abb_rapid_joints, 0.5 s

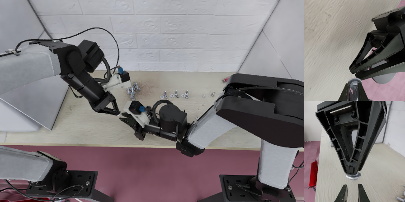R joints 63 115 35 73 -7 -7, 196 122 96, 34 93 -11, 94 -33 11, 16. L joints -21 80 60 -64 28 29, 202 147 124, -8 -47 -88, -77 -53 36, 12. Camera -85 12 569, 60 3 -80, 3 -100 -1
T_ROB_R: MoveAbsJ [63.1,114.8,35.4,72.6,-6.8,-7.3], vmax, fine, tool0;
T_ROB_R: g_MoveTo 16.2;
T_ROB_L: MoveAbsJ [-21.2,79.6,59.7,-63.9,28.0,28.6], vmax, fine, tool0;
T_ROB_L: g_MoveTo 12.0;

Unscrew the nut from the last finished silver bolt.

T_ROB_R: MoveAbsJ [63.2,115.8,35.5,71.8,-6.2,-7.1], vmax, fine, tool0;
T_ROB_L: MoveAbsJ [-21.2,79.3,59.7,-63.9,28.3,28.6], vmax, fine, tool0;
T_ROB_L: g_MoveTo 0.0;
